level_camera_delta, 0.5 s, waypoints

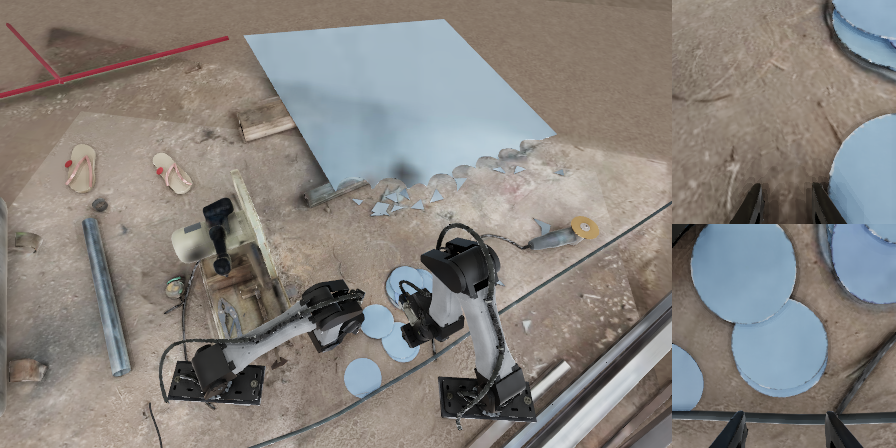R 249 1108 291, -13 98 16, 91 6 42, 50. L 86 1210 404, 39 64 67, 86 3 -52, 32. Camera 1224, 1 85 52, 100 -2 0

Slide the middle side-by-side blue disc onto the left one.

R518504500506495495499 L500510504497525502501
